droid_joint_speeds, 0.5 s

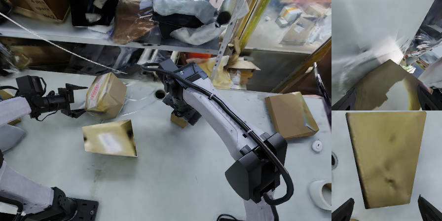R joints 38 130 122 -81 10 74, 370 -54 110, 13 -11 -99, -58 -81 2, 92. L joints 24 109 60 -16 48 -66, 406 358 57, 57 -55 -61, 75 5 66, 87. Camera 99 -20 700, 41 5 -91, 11 -99 0

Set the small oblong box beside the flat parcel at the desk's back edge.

[0.00, -0.02, -0.14, 0.12, 0.00, 0.00, 0.00, 0.00, 0.00, 0.00, 0.00, 0.00, 0.00, 0.06]
